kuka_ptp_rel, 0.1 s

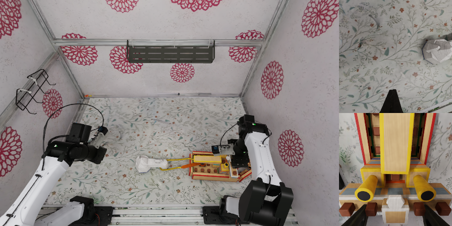R joints -13 76 65 -78 -2 -99, 207 -348 144, 3 3 -100, 100 -7 3, 77. L joints -9 58 55 -63 6 11, 222 248 176, 40 -16 -90, -38 -92 0, 0. Camera -130 -65 890, 63 1 -77, 0 -100 -1

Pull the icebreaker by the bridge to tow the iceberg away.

R: PTP_REL {A1 -0.72, A2 0.17, A3 0.13, A4 0.07, A5 -0.09, A6 -0.83}
R: GRIP(36.2)
